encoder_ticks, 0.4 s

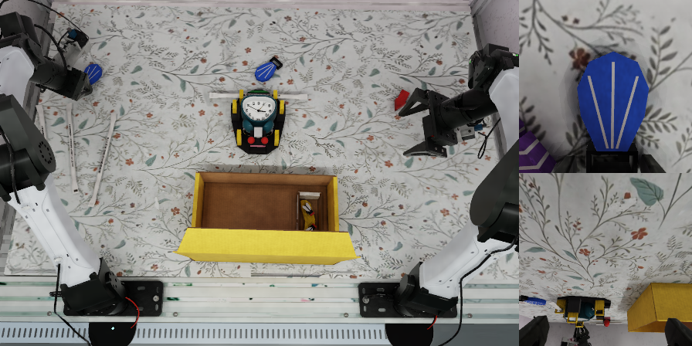R joints -15 112 88 -76 -30 72, 340 -309 101, 0 52 -86, -100 0 0, 91. L joints 20 137 110 -49 13 43, 497 447 15, 31 -13 -94, -41 -91 -1, 43. Camera -6 11 867, 31 -1 -95, 1 -100 1
1874,3322,3049,1184,1703,2872,91,2277,3608,3297,1490,2195,2536,43

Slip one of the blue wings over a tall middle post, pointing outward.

1874,3322,3049,1184,1703,2872,91,2278,3609,3297,1491,2196,2538,31
